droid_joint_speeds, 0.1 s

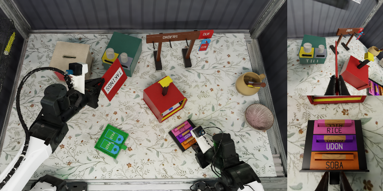R joints 15 30 9 -33 -11 -12, 164 -222 34, 49 35 -80, 54 -84 -3, 15. L joints -19 64 42 5 17 -15, 346 138 254, 77 -57 -29, -47 -81 33, 4. Camera 1 2 928, 40 -1 -92, -1 -100 1

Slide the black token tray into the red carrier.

[0.12, 0.34, -0.08, 0.45, 0.09, 0.12, 1.00, 0.00, 0.00, 0.00, 0.00, 0.00, 0.00, 1.00]
